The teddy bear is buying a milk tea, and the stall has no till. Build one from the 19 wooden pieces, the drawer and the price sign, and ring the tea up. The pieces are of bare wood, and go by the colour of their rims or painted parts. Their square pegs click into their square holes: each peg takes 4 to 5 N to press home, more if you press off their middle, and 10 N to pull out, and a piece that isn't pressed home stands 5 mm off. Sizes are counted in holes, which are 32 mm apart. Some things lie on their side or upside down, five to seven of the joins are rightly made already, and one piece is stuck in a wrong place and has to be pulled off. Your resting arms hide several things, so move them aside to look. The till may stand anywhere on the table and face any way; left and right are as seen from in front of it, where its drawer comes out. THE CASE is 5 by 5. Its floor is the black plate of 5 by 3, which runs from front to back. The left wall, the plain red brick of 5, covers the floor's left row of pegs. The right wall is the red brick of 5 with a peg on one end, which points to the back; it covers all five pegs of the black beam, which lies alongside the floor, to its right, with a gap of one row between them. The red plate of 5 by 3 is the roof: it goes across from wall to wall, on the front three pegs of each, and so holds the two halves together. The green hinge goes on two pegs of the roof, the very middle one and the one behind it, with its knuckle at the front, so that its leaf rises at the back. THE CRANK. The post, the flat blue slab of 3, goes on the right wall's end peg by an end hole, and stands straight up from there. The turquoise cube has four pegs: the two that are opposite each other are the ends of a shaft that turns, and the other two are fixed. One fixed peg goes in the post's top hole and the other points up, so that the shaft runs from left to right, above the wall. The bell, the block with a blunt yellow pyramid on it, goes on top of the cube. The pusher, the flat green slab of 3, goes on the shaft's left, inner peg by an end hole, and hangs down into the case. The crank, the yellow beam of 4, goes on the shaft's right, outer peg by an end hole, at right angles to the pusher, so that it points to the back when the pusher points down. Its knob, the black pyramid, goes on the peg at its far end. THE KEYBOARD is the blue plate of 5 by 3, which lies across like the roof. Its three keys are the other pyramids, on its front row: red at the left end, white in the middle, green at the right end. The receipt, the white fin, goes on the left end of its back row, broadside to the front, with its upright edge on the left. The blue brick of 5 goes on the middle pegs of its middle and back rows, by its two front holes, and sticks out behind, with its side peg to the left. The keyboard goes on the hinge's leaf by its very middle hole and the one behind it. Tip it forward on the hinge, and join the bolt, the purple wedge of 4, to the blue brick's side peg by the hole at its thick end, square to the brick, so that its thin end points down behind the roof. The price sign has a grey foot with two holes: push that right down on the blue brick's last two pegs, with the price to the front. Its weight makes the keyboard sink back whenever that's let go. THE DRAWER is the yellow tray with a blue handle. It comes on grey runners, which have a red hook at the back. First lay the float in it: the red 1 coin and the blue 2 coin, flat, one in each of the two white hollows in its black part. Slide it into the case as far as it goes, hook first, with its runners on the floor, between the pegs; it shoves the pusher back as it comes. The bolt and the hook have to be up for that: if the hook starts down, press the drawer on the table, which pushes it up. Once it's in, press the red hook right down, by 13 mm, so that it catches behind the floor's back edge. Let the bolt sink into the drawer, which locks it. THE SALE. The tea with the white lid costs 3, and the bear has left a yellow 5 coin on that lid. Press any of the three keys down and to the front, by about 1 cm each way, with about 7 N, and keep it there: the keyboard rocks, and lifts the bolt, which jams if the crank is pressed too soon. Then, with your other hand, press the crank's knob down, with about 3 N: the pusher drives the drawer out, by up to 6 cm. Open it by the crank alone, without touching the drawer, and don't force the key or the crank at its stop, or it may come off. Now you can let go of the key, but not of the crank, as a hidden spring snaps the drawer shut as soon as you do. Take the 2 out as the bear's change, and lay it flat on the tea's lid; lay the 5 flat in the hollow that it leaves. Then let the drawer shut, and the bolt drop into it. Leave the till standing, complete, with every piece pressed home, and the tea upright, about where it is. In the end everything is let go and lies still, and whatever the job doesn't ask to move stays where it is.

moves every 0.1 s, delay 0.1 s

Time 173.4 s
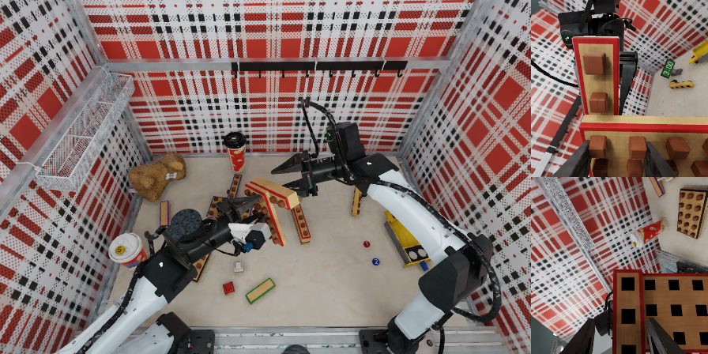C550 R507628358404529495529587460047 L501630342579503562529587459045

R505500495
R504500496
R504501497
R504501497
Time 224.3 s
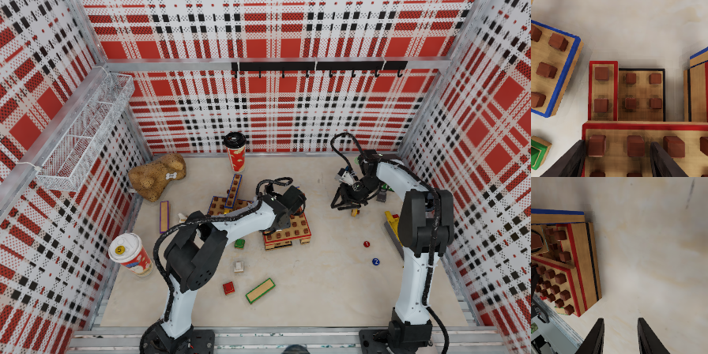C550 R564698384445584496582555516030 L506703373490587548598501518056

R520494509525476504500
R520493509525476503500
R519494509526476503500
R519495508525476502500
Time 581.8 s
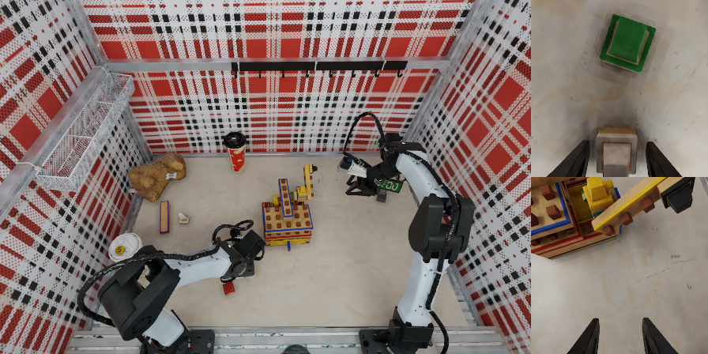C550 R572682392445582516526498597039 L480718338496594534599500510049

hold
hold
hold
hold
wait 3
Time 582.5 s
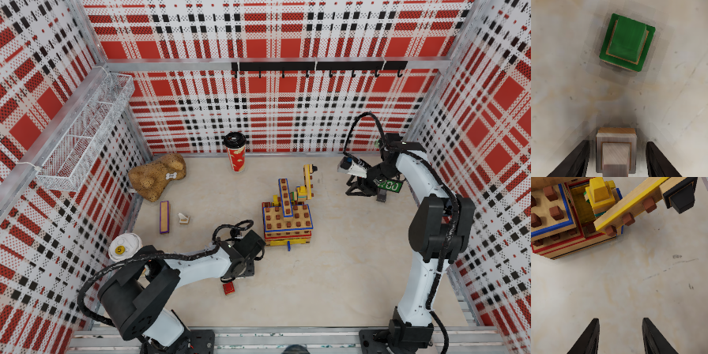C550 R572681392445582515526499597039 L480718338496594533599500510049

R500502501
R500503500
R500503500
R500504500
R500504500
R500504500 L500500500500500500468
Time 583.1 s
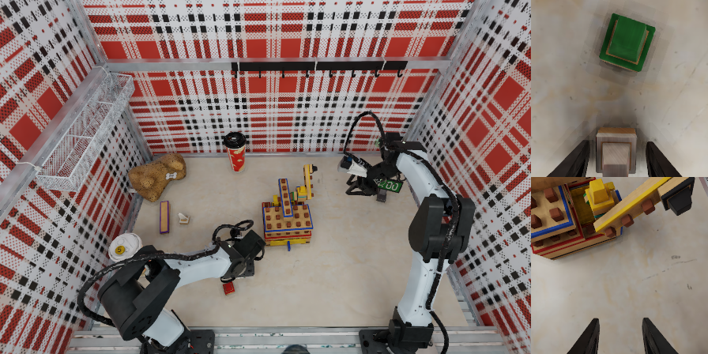C550 R572681392445582516526499597039 L480718338496594533599500510049

R500504500 L500500500500500500468
R500504500 L500500500500500500483
R500504500 L500500500500500500488
R500504500 L500500500500500500488
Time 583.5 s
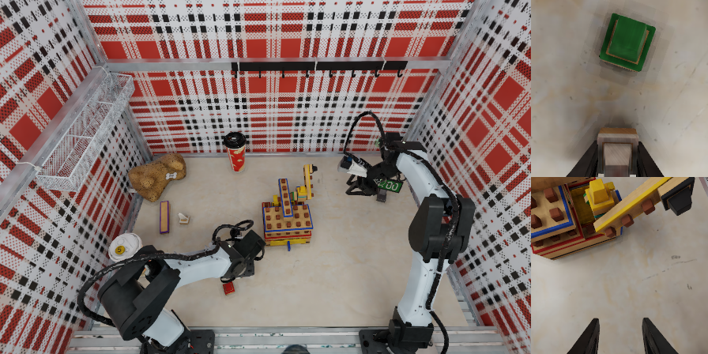C550 R572681392445582516526499597039 L480718338496594533599500510030

R500504500 L500500500500500500488
R500504500
R500504500
R500503500
R500503500
R500503500
R500502500
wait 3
L500490501
L501481501
L504463503
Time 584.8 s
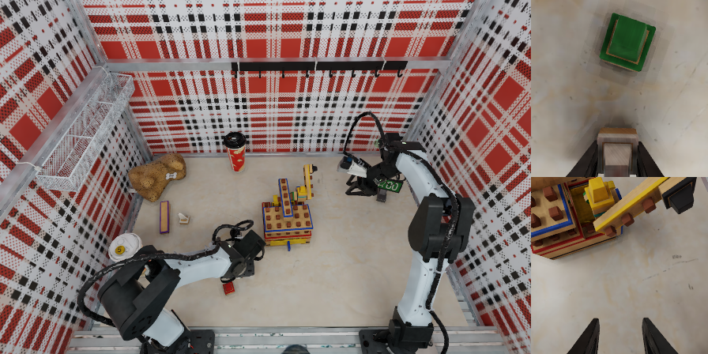C550 R572682392445582515526499597039 L479718337495594533599501510031

L508445507
L512431511
L512428509
L512430507
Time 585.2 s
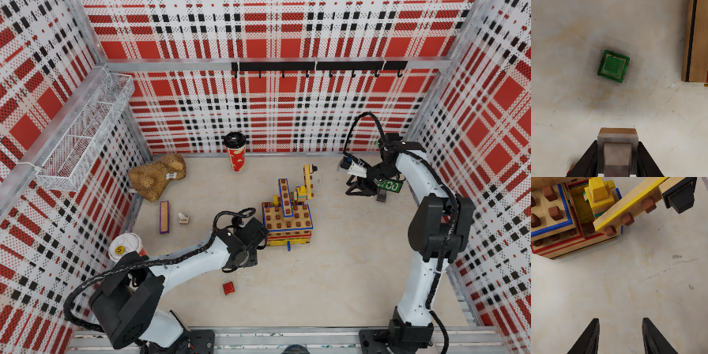C550 R572682392445582515526499597039 L483702342498594535599498510031

L512433505498500503490
L519444509497500504490
L526456512497500505490
L529475514497499506490
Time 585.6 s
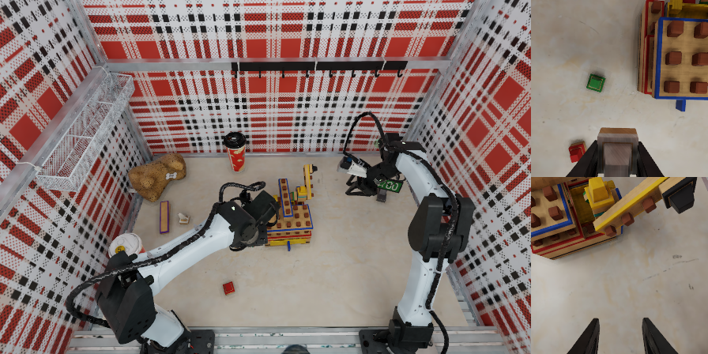C550 R572682392445582515526499597039 L492680348501593537600496509031

L529487514498499505490
L527493515499498505490
L516494511500498504490
L520494512502498502490
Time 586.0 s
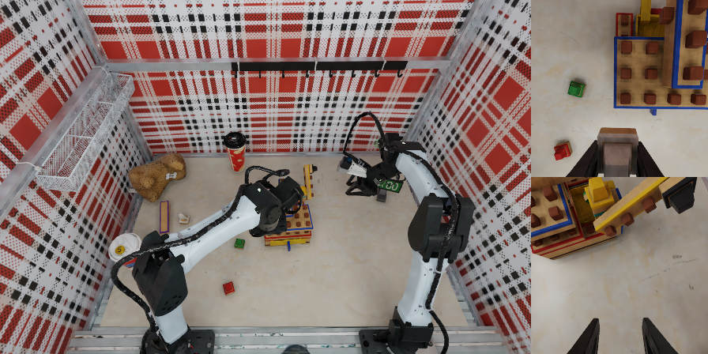C550 R572682392445582515526499597039 L505677353499594534600499508031

L524494514503498502490
L531495517504499501490
L525497514503499501490
L518500510503498502490
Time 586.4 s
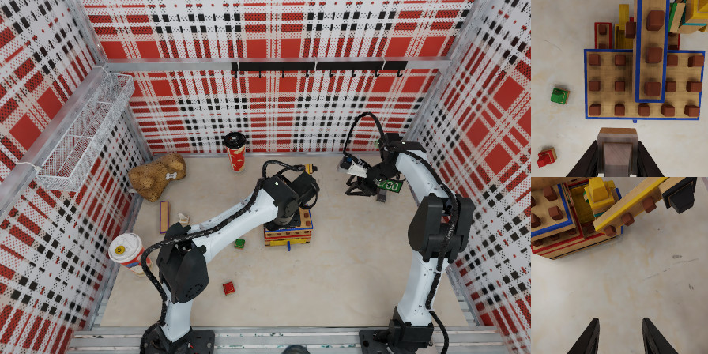C550 R572682392445582515526499597039 L514678358499594535600499507031

L514499508503498502490
L514500508503498501490
L511500506502499502490
L505502505502498502490
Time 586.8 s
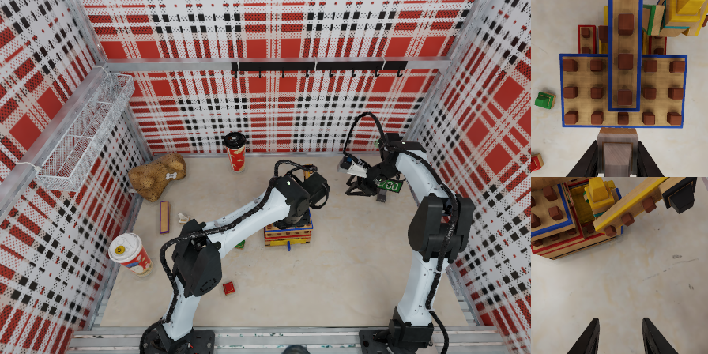C550 R572682392445582515526499597039 L521680360498594535600499507031

L501502504503498501490
L498503503503498501490
L497506502502499501490
L498505502
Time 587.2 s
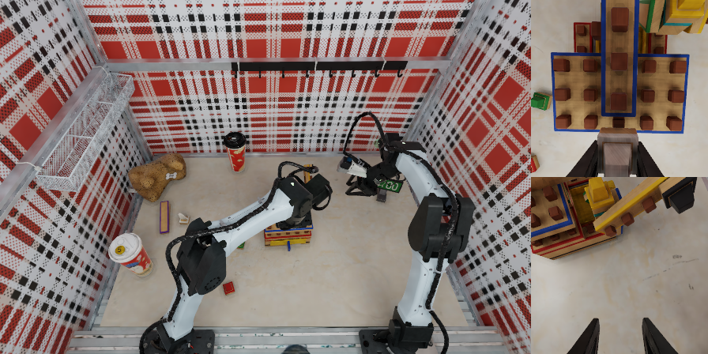C550 R572682392445582515526499597039 L521682360497594535600500508031

L499503503503499500490
L500499503503499500490
L500496503504499500490
L500494503503499500490
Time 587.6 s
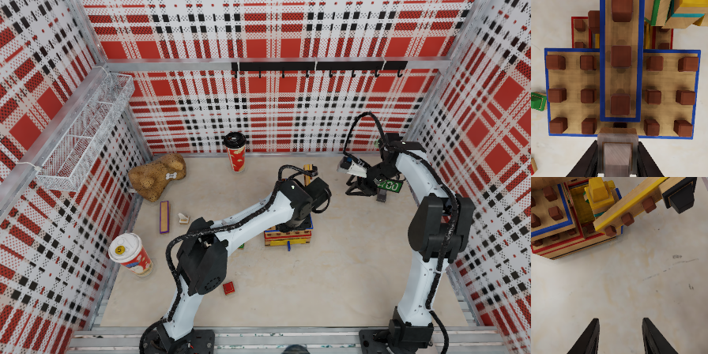C550 R572682392445582515526499597039 L521685360497594534600501508031

L499494502503499500490
L498494502503499500490
L498494502503499500490
L498494502503499500490
L498494502503499500490
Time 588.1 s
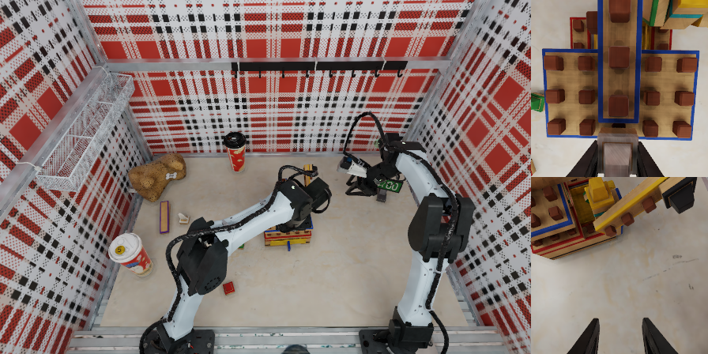C550 R572682392445582515526499597039 L521686360497594535600501508031

L498493502503499500490
L498493502503499500490
L498493502503499500490
L498493502503499500490
L498493502503499500490
L498493502
L498493502
L498493501
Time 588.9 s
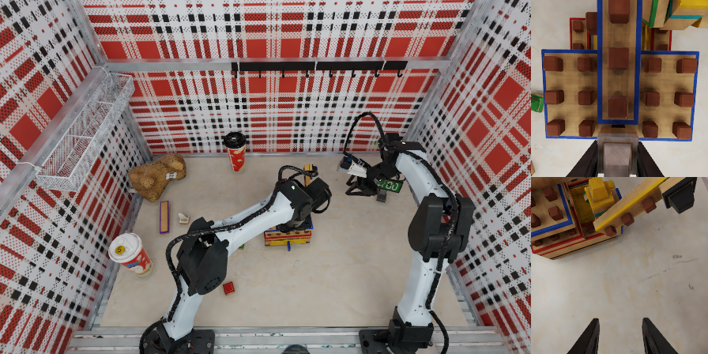C550 R572682392445582515526499597039 L521686361497594535600501508031

L498493501
L499494500
L499494500
L499494500
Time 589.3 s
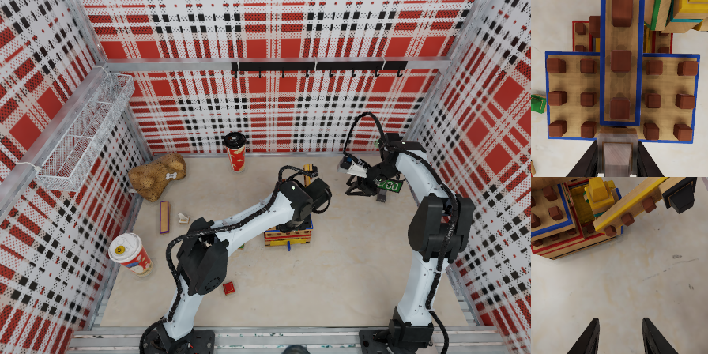C550 R572682392445582515526499597039 L521685361496593536600501509031

L499494500
L500494500
L500494500
L500494500
L500494500
L500494500
L500494500
L500495500
L500497502
L500500503
L500503503
L500505504
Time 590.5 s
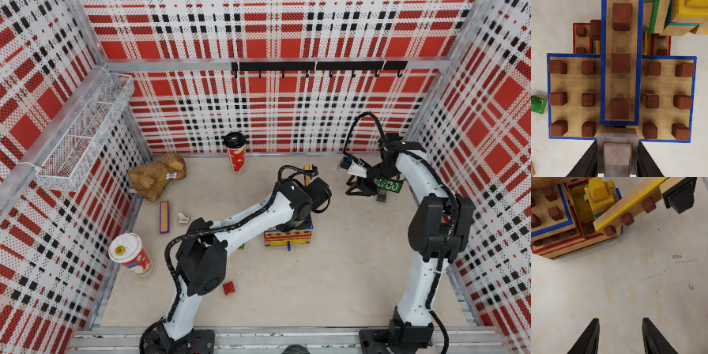C550 R572682392445582515526499597039 L521685361496593537600500509031

L500505504
L500505504
L499506504
L499506503
